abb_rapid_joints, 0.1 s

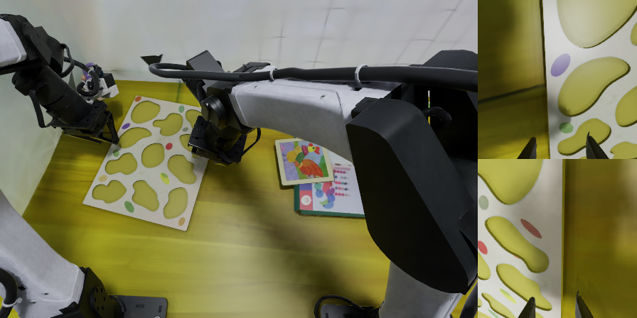R joints 41 117 80 -39 -12 53, 304 83 37, 4 34 -94, -18 -92 -34, 31. L joints 19 118 84 -65 12 31, 338 311 42, -6 -23 -97, -18 -95 23, 40. Camera 52 0 549, 44 3 -90, 4 -100 -1
T_ROB_R: MoveAbsJ [41.1,117.0,80.4,-38.7,-12.4,53.1], vmax, fine, tool0;
T_ROB_R: g_MoveTo 31.2;
T_ROB_L: MoveAbsJ [18.9,117.5,83.8,-64.5,11.8,30.7], vmax, fine, tool0;
T_ROB_L: g_MoveTo 39.9;

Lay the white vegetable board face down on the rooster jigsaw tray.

T_ROB_R: MoveAbsJ [42.0,117.9,79.3,-36.8,-11.7,54.1], vmax, fine, tool0;
T_ROB_L: MoveAbsJ [19.9,118.5,82.1,-62.1,12.2,31.7], vmax, fine, tool0;
T_ROB_L: g_MoveTo 40.5;
